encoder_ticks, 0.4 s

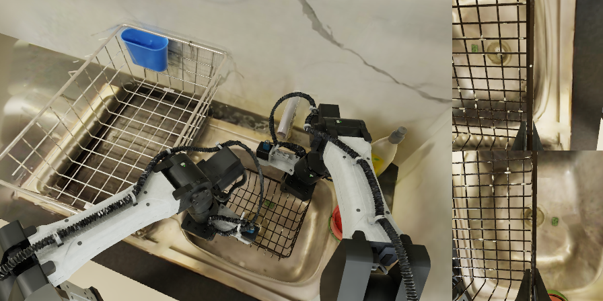R joints -2 95 81 -76 -19 -67, 296 -186 292, 1 32 -95, 91 -40 -12, 3. L joints -47 95 79 -67 8 66, 202 -25 280, -2 -19 -98, -91 40 -6, 3. Camera 0 -60 948, 51 3 -86, 5 -100 0
2026,3128,2969,1183,1835,1286,3,1512,3126,2950,1282,2143,2801,3

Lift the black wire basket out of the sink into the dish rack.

2026,3123,2976,1194,1823,1286,0,1512,3111,2950,1283,2127,2804,0
